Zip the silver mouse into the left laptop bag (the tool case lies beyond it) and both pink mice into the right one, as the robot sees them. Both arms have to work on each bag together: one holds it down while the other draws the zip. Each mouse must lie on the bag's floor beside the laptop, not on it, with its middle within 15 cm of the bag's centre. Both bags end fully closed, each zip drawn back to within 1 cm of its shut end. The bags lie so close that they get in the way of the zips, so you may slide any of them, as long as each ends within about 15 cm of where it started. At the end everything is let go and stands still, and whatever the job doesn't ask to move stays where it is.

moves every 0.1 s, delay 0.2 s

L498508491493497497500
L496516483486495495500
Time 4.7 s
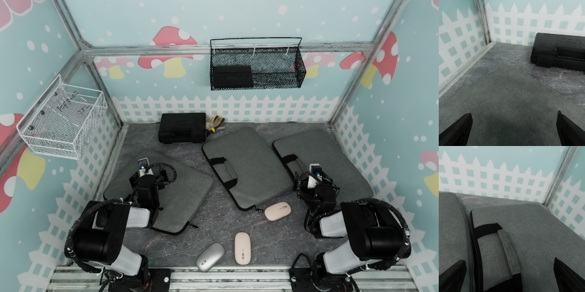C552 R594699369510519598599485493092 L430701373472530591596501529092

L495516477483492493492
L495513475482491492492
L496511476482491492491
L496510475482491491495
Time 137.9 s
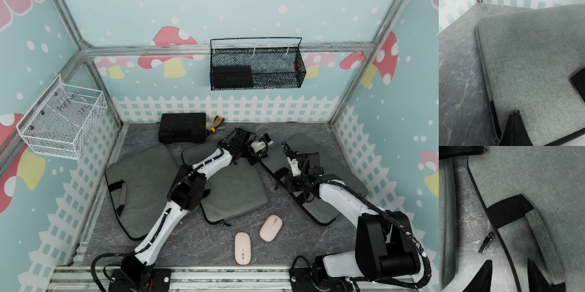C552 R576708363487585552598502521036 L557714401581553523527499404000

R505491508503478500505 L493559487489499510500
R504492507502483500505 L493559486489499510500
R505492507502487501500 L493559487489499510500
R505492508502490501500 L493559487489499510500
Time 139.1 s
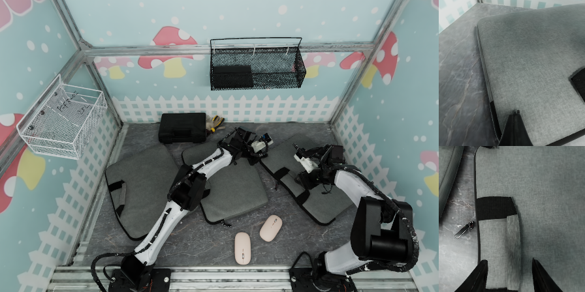C552 R586707367472585545586501552045 L557714401582553522527499404000

R499493505 L493557487489499509500
R499492506 L492557486489499510500
R499494505 L492557486489499510500
R499496503 L492557486489499510500
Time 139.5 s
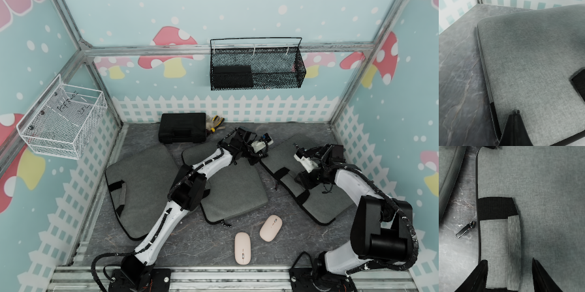C552 R586707367471585545585501553045 L558714401582553523527499404000

R500500500 L492557486489499510500
L492557486489499510500
L492557486489499510500
L492557486489499510500
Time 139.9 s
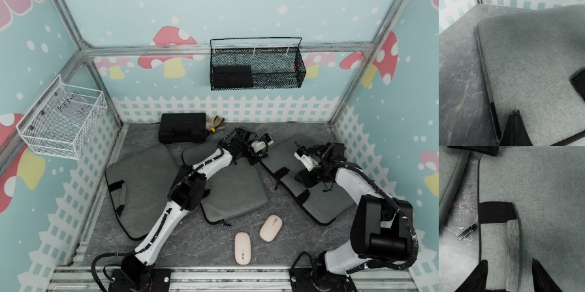C552 R586705368469584546584502554045 L558714401582553523527499404000

L492557486489499510500
R501511501501500499500 L494542490492499507500
R503523502503500499500 L496528493495500504500
R503524502 L496527493495500504500
R502525500 L497513496497500503500
R501518503 L497500499499499502500
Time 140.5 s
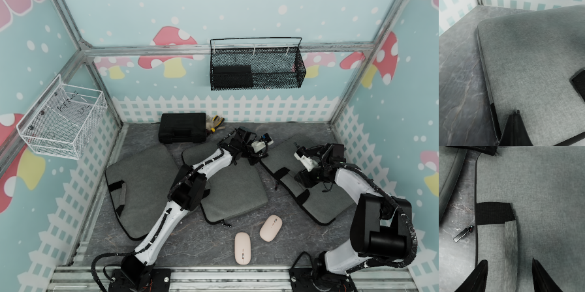C552 R586708369469583546584501554045 L558714401582552523527500404000

R501518503501500500496 L497493498499499501500
R500522499 L497487498
R500518497499500500489 L495474498499498502500
R499512496499500500491 L494461499499497502500
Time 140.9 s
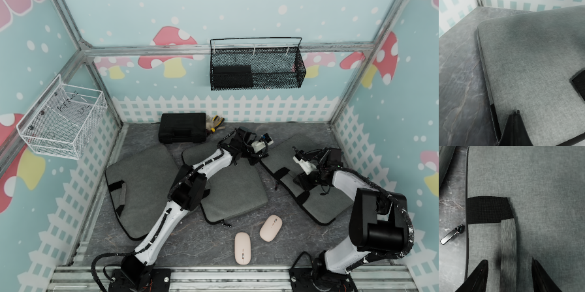C552 R587713370470583547584501554043 L558714401582552523527500404000

R500505497500500500486 L486457498500493501500
R499504496499500500490 L480453498503490499500
R499504496499500500471 L471452495504488499500
R499503496499500500475 L468451497506488497500
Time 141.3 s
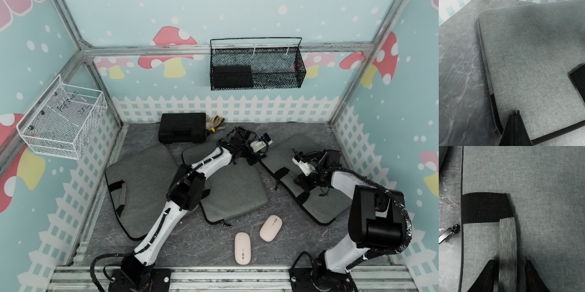C552 R587716370469583546584501554027 L554714399578559523531496405000

R501503497500500499483 L480453503508491495500
R501503497500500499486 L479454505508491495500
R501502497500500499486 L474457505508489495500
R500501497500500499486 L468461501506489497500
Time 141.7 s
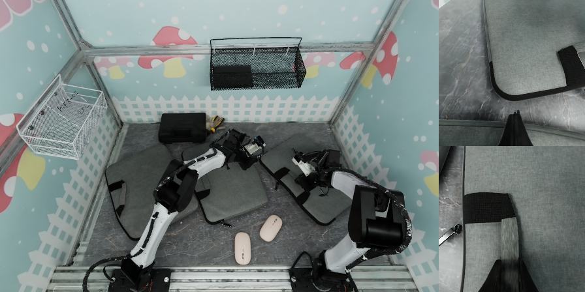C552 R586716369469583546584502554015 L544712393571565527540495408000

R500493496497500503490 L466456500507488497500
R500485495494500507490 L466453502508488496500
R500477494491499511490 L464455499507487496500
R498481494492499510490 L476459504508490495500
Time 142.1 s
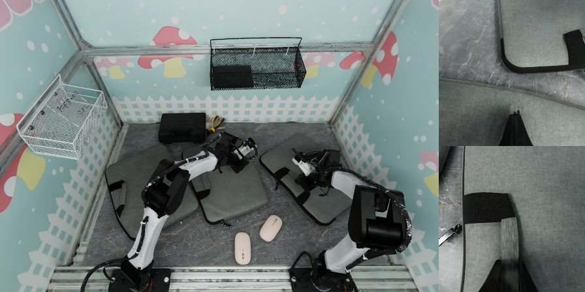C552 R587715369468583545584503554015 L533711388565569532549495413000

R498482492490499511490 L476462504508490496500
R498480491489499512490 L473464502507490497500
R497476490487499515490 L465465496505489498500
R496484489489499512490 L476463502507492496500
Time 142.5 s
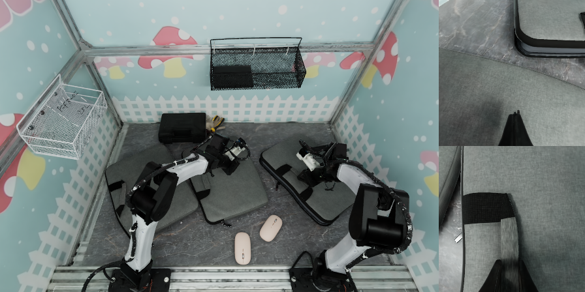C552 R587708370461583540584514553015 L522708384559571538558496419000

R497484490489499511490 L475464501506491497500
R498481491489499512490 L472469497505491498500
R500476494489499514490 L464473492503489499500
R501476496489499514490 L460470492504488499500
